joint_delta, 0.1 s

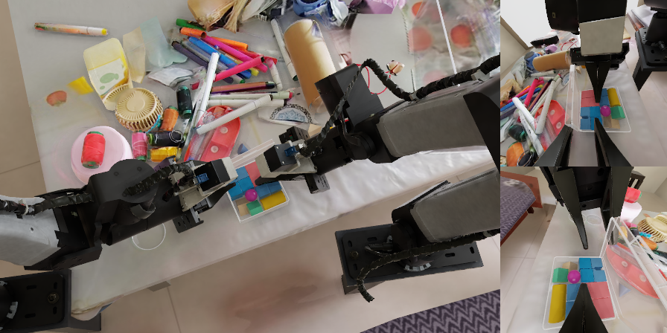R joints 22 81 15 1 -56 -71, 134 -105 34, -10 86 -51, 97 20 15, 0. L joints -72 92 20 47 -7 15, 134 -43 71, 39 -81 -43, -92 -28 -29, 30. Camera -107 -52 700, 37 -5 -93, -14 -99 0

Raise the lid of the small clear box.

R505502493496548509500 L499508501516493508499
